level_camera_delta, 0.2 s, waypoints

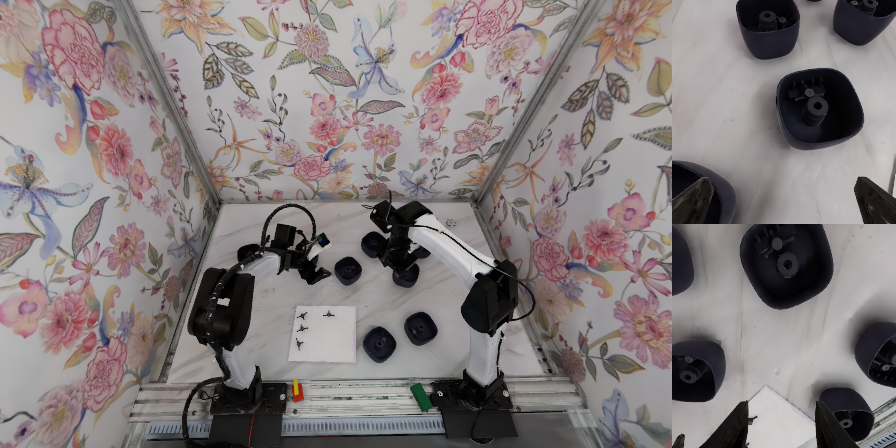R 174 749 443, 3 100 1, 66 -1 -75, 47. L -47 817 505, 67 67 31, 44 -3 -90, 96. Camera 910, 0 77 64, 100 0 0

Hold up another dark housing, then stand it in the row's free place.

R500500500500500500501 L537495474519483472501
